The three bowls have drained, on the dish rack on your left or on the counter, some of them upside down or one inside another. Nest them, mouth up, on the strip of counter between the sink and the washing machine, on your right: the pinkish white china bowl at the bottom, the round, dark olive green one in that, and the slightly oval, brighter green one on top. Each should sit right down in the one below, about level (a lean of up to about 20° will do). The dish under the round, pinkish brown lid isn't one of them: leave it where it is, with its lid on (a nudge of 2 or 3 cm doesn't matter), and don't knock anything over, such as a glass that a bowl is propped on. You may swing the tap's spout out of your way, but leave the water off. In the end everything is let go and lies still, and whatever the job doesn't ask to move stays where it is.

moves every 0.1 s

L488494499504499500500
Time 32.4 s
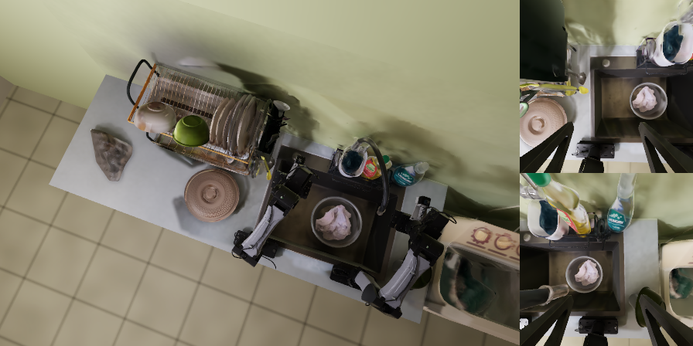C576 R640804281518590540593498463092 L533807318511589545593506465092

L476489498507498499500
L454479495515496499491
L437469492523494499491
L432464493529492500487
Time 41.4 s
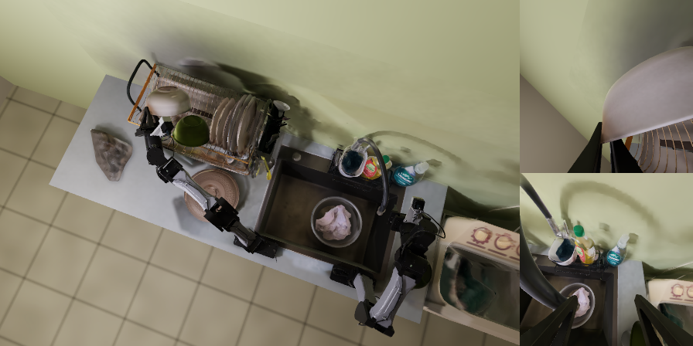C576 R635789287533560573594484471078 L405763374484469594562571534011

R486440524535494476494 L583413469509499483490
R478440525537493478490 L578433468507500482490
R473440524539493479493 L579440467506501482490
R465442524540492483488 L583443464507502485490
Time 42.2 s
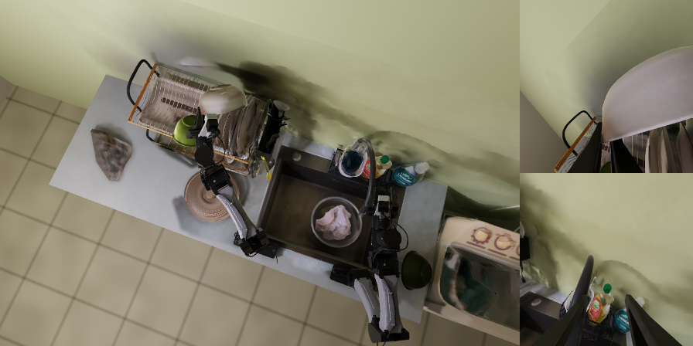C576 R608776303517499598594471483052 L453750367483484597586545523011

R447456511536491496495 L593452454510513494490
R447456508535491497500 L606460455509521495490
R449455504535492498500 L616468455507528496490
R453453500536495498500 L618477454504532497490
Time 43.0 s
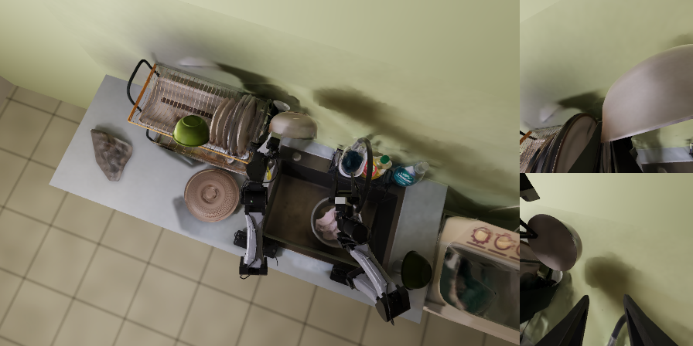C576 R573766313495451587594468487048 L513755352526499597591535476010

R484455483531503500500 L555455441516514496490
R491456480527503502500 L540450444518511495490
R494462481523502502500 L529449449519508495490
R496470482517501501500 L516449458519505494490
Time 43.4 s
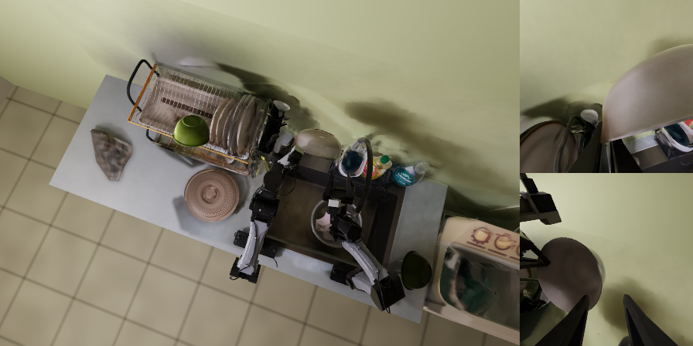C576 R570760312498435576594472478048 L532757341542502591585535460010

R497477486512500501500 L509449463519503494490
R497483489509499500500 L499448470519500493490
R496485492507499499500 L492445473520499493490
R494488494506498499500 L488443475521498492490
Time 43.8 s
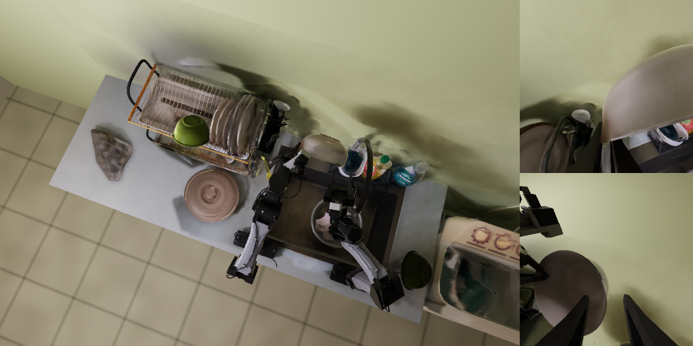C576 R570758310500431572594474476048 L536759339545504589583535457010

R494489495505498499500 L488441476521498492490
R494492496504498499500 L488441476521498492490
R496495497 L488440475522499492490
R497498499 L490441476521500492490
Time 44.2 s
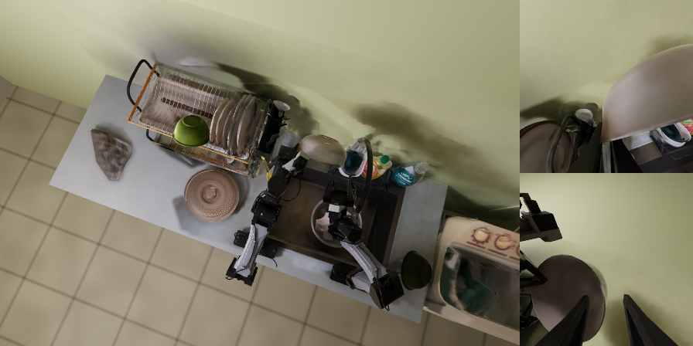C576 R569755309498428569594475476048 L534757337543501590584536459010

L493447481519500492490
L497455489516500493490
L500465496513500495490
L500474499510500496490
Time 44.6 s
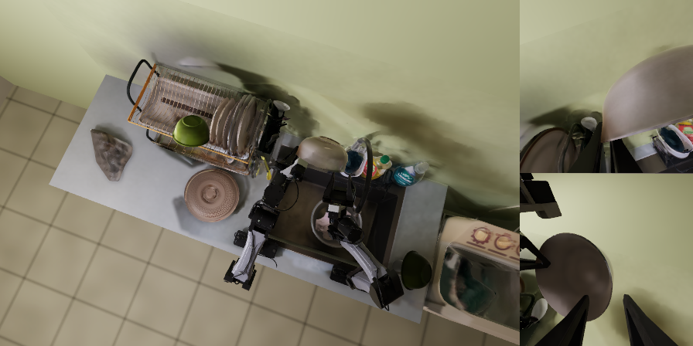C576 R569755309498428569594475476048 L533748332544490589585537463010

L500482501507500497490
L500489503505500498490
L501494503
L501499504
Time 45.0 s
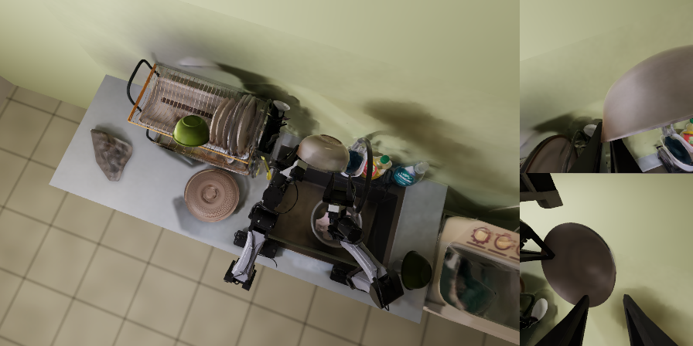C576 R569755309498428569594475476048 L533743332543483588586537465010

L501503505
L501505504
L501505503
L500504501
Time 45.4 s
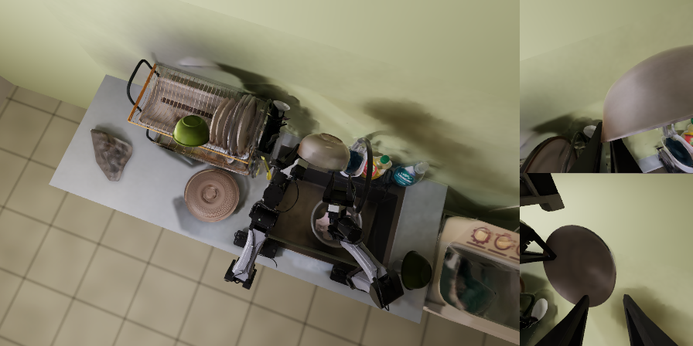C576 R569755309498428569594475476048 L533744333543483589586537465010

L500503500
L500503500
L501503499
L501503500
L501503500
L500503500
L500503500
L501503500
L501503500
L500503500
R504489503501500502500 L500502500
R507478505503500504500 L500503500
R507472510503500504500 L500502500
R505476515501499503500
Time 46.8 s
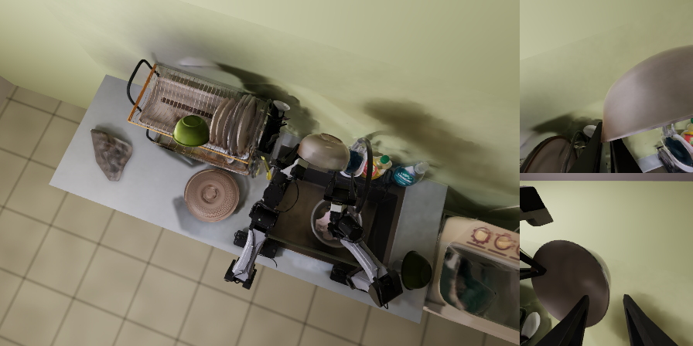C576 R569747309501424565595480475048 L533744333543484589586537465010

R503485520
R501491522497499499500
R500499518496499498500
R499503513496498498500
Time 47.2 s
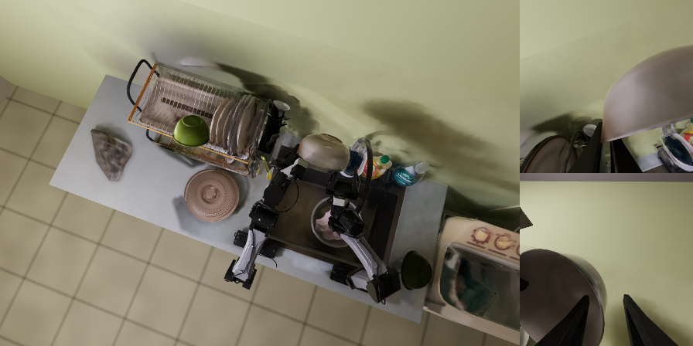C576 R570742313503423564595482474048 L533744333543484589586537465010

R499505508497498498500
R500504506498498499500
R501503506
R501503505
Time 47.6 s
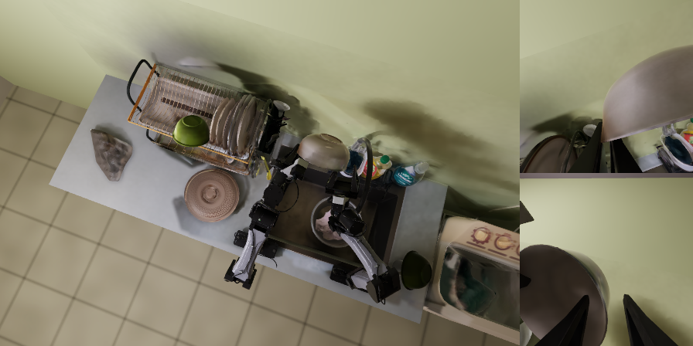C576 R570743314502425566595480475048 L533744333543484589586537465010

R500503505499499499460
R499502503499499499460
R499502502499499499471
R501500500500500500486
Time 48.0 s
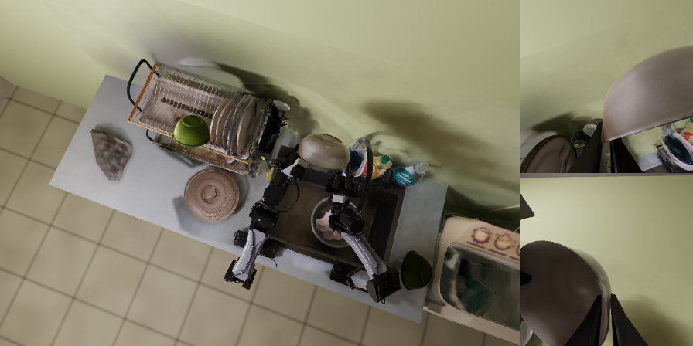C576 R569744315500425567595479476014 L533744333544485589586537464010

R501500499500500500487
R501500499500500500487
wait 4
L500499500500500499522
L500499500500500499522
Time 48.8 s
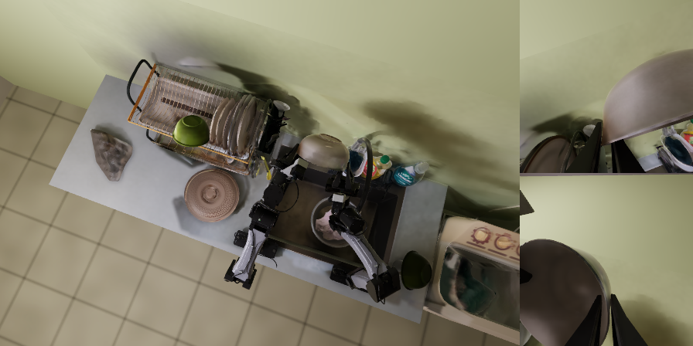C576 R569745316499427568594477476013 L533743333543482588586537465022

R500499498 L500500500500500500518
R502493491504499503488 L501510502496500502500
R505488488506500504488 L501513503495499503500
R505488488506500504488 L501513503495499503500
R506489488506500504490 L501513503495499503500
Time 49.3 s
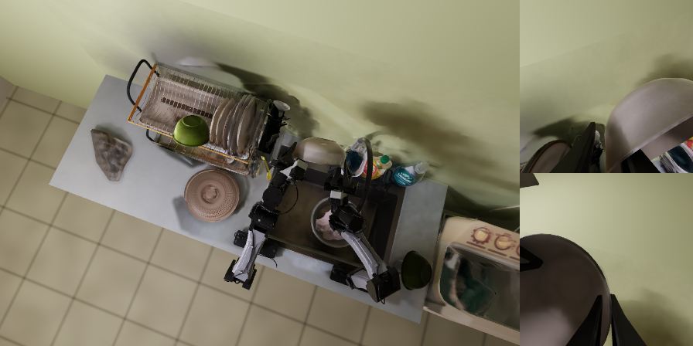C576 R568747318498429571594475478012 L533741332543479588587536466031

R506489489506500503490 L492517494497498503500
R507489489506501503490 L483520484498497503500
R506491491505501503490 L469533484504493503500
R504493493504500502490 L460545492509488504500
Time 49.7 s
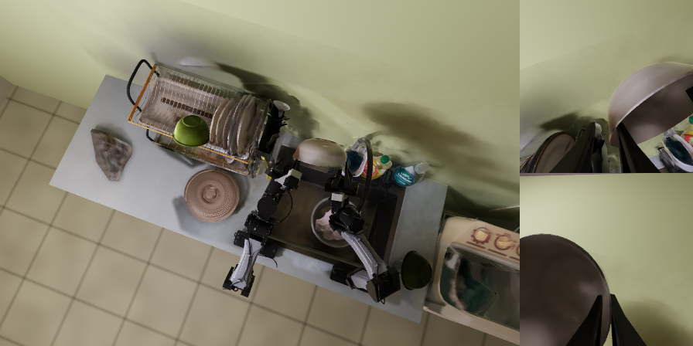C576 R569745316498427568595476478012 L527746326541478589588537469032

R518492496499502505490 L454555506514482506500
R531490498496504508490 L452552515519479508500
R553488496491507514490 L451546513522478511500
R573485492487509518490 L449540506525478514500
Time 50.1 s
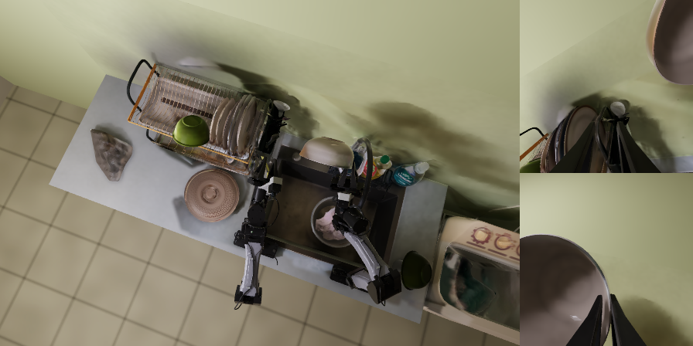C576 R577743316505428569595483474012 L508766329518468593590544498032

R586487485484511521490 L448535499523477517500
R588494482483511523490 L448532495521476519500
R583510482481511523490 L448526490517476521500
R577524486478511523490 L448524490514475523500
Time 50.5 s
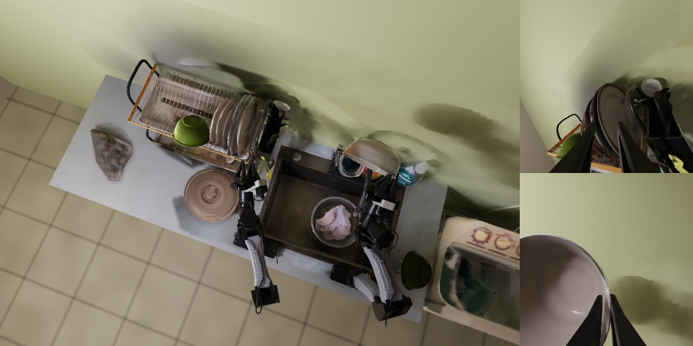C576 R605735305533437570592504461012 L487779329496456590578555530032

R572539488476511522490 L444526494506475524500
R570549488474512522490 L441528498500475523500
R567559485474513523490 L435534507492477521500
R564565482475513524490 L432540513487479518500
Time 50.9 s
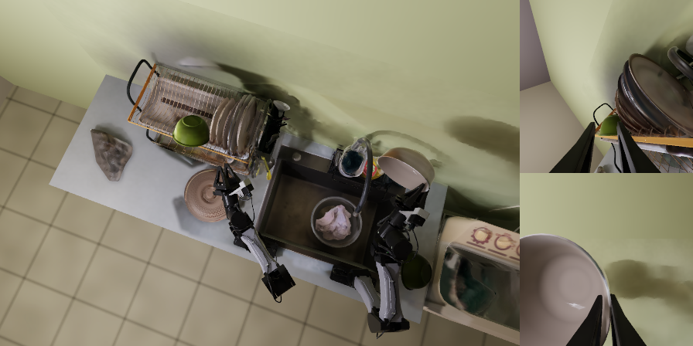C576 R629742296556457571582515444012 L464785327477453585553568551032

R560572480475514525490 L431541518484483516500
R558576479476514525490 L433536521483486516500
R554581478477514526490 L441525524487490519500
R551584477478514527490 L448514525490493523500
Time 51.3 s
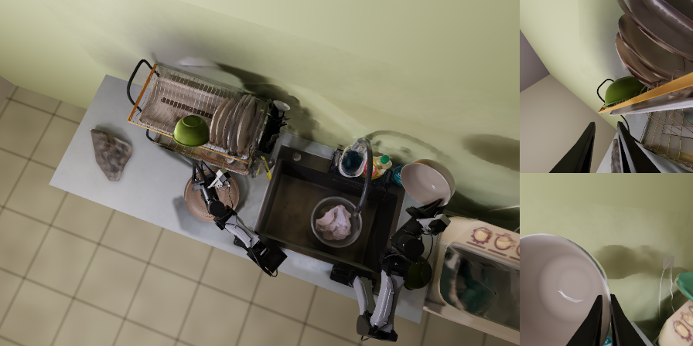C576 R648759286576485563565518426012 L440798334466467588538581545032

R545586478479512528490 L463509525494495525500
R541584478481511529490 L472507523496496525500
R537584479483510530490 L485504518498498522500
R534585480484509531490 L490502513499498519500
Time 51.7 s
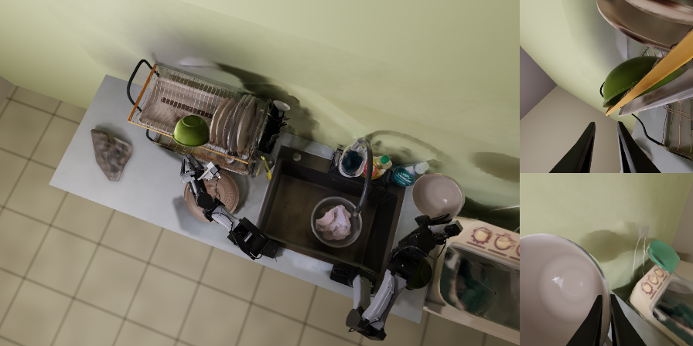C576 R663780277587516547545517412012 L430800341469464588520588543032

R533588483484508533490 L495502507500499513500
R531592484484508535490 L498504504499499508500
R527591484486506536490 L498507502499499505500
R524588484488506537490 L498509502498500503500
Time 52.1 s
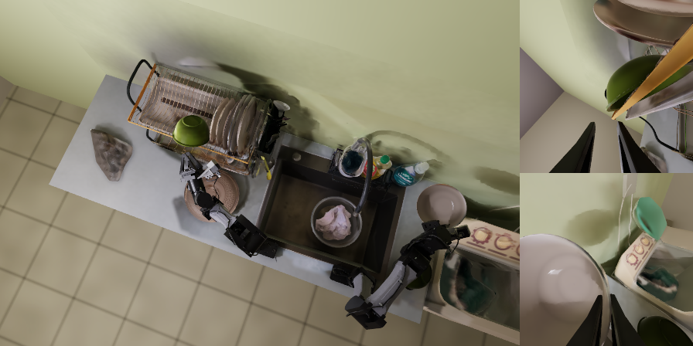C576 R676804271581550531528513405012 L430798342472460587512589544032

R520584484491504537490 L497510503
R518581485493503537490 L497512503
R516578488495501537490 L496511503
R514574491498499537490 L498507501
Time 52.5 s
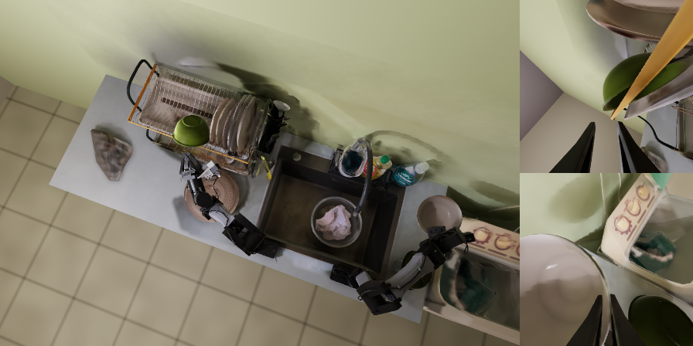C576 R686831264560578518515511402012 L429800342472462588511590543032

R512566496501497535490 L499504500
R508560498504495533490
R502550501505493528490
R497544503506491525490
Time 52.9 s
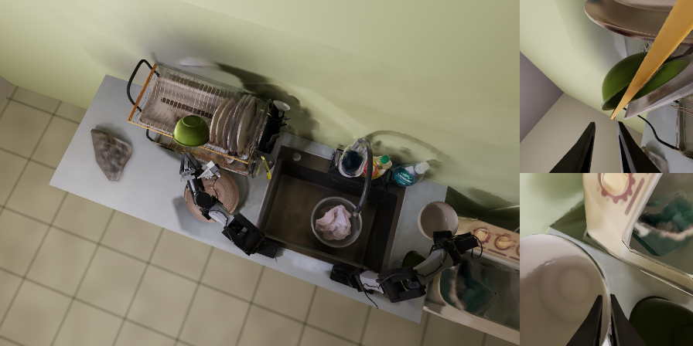C576 R694851261537591517509515402012 L429800342473462588510590542032

R491534504505491521490
R489526504505491519490
R486515504504492515490
R484507504504493512490
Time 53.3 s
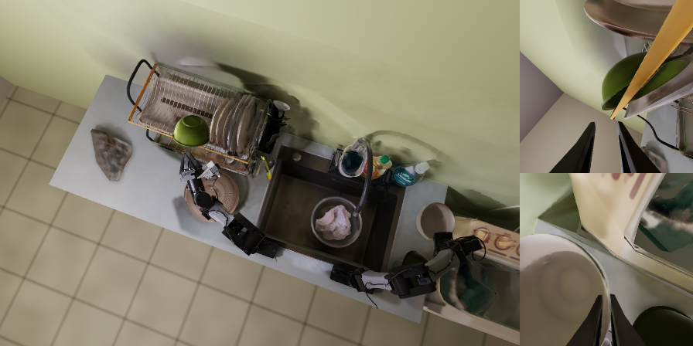C576 R697858261527594521510519402012 L429801342473462588510590542032

R481503504503494511490
R481503503502494511490
R481503502502494510490
R481503502502494510490
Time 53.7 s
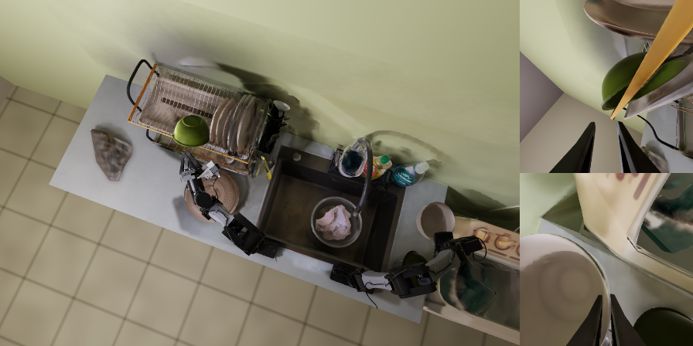C576 R697858262526594523512521403012 L429801342473462588510590542032

R481505501501495511490
R482506499500497510490
R484506498499498509490
R486506496499499507490
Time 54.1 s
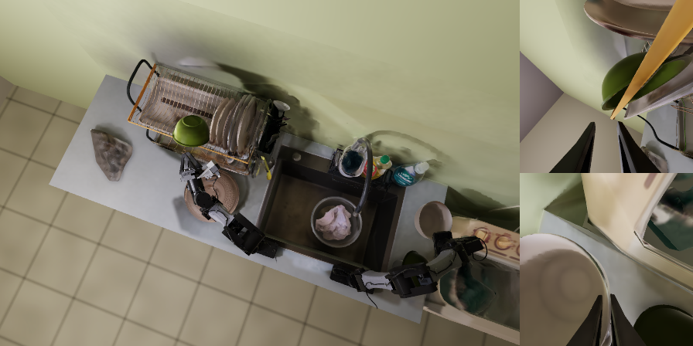C576 R694858263520595526514523404012 L429801342473462588510590542032

R490505497499500505490
R494503497499501503490
R497502499
R499502499
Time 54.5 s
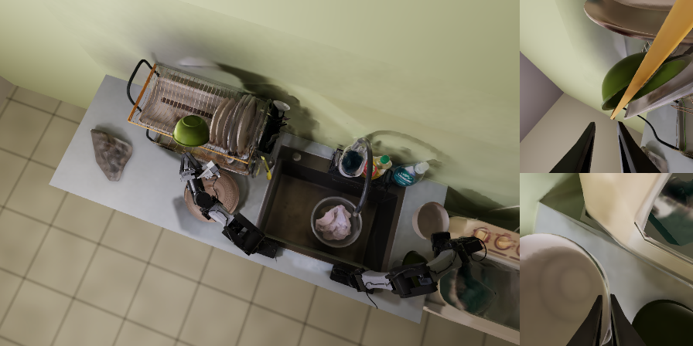C576 R693858262517595525513523404012 L429801342473462588510590542032

hold
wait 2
R500503500498500496490 L494499507499503497500
R500505500496500493490 L488496515499506495500
R500507500493501488490 L487492520499507495500
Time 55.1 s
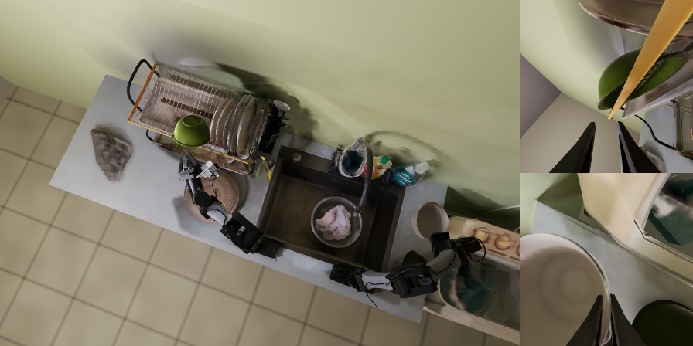C576 R692860262517596524513522403012 L427802344474463589513590541032

R502507499491501484490 L489485522500506495500
R505502501491501480490 L495485519500505496500
R510495501493501477490 L499486518499504496500
R515493500496503478490 L499489518499503496500
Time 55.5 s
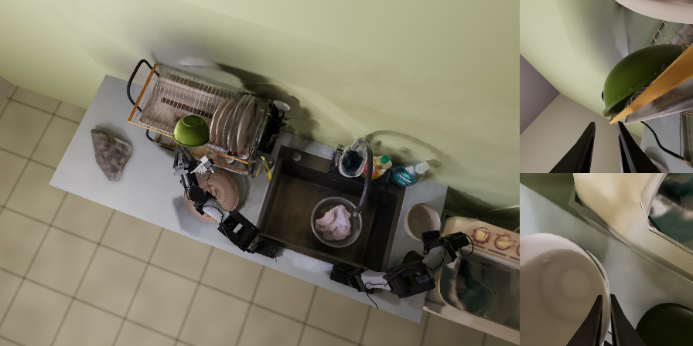C576 R688867262524596516518512402012 L424798348475463589515590542032

R517494500497503481490 L501489520499503497500
R517496500498503485490 L501489522499502497500
R515500499498504487490 L499490521499501497500
R513500499498503489490 L498492516
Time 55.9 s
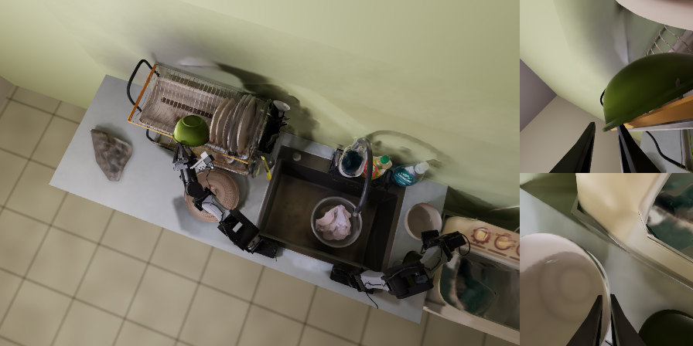C576 R690867263530594517519511402012 L425796352477464590517590540032

R511499498498503491490 L497494511
R509498498498503492490 L497495508
R508499498498503492490 L498494507
R508499497497503492521 L499494506
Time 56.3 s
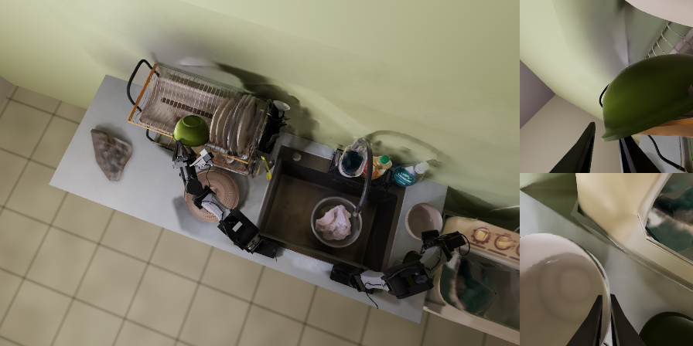C576 R690867263532593517518511402013 L424795354477464590518590540032

R508499497497503492521 L499497503
R507498498498503494517 L499499501
R501500495497502497500
R498501493497502499500
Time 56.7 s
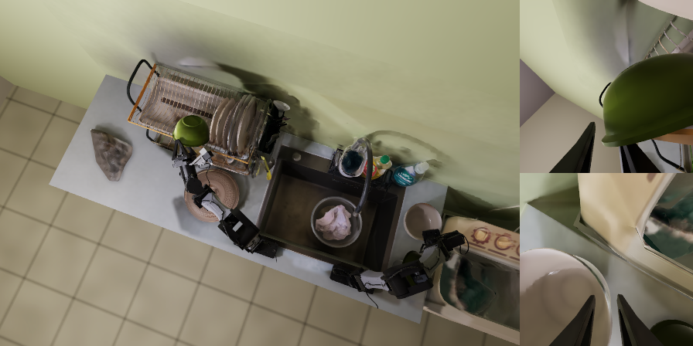C576 R693867263538591516517511402032 L424795355475465590519590540032

R496501494497501500500
R497500497
R498500499
R493489498
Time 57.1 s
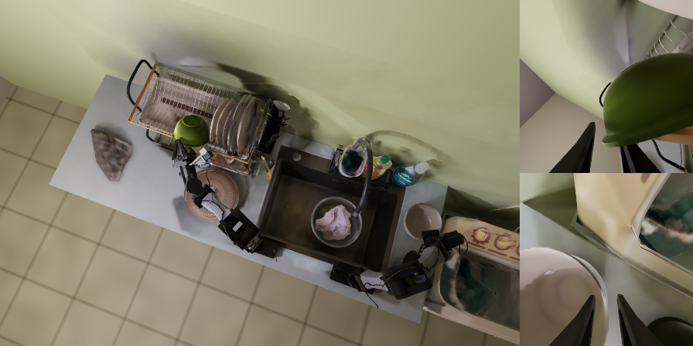C576 R693867263539591514516509402032 L424795355475465590518590540032

R488477496
R476464497499505495500
R466457500499510489500
R460468501501516484500
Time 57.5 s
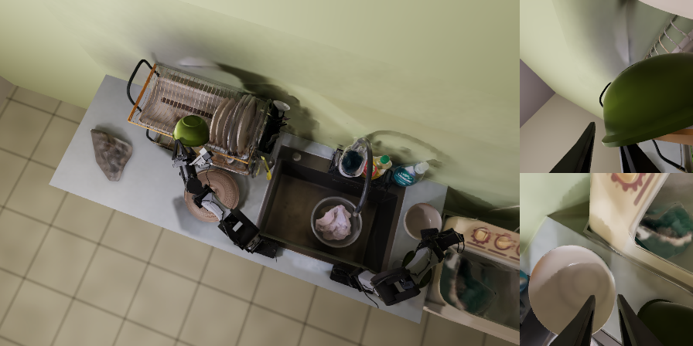C576 R686854264549586515515509402032 L424795355475465590518590540032

R460485497503521482500
R469501492506525480500
R479503493510528477500
R488502494512530473500
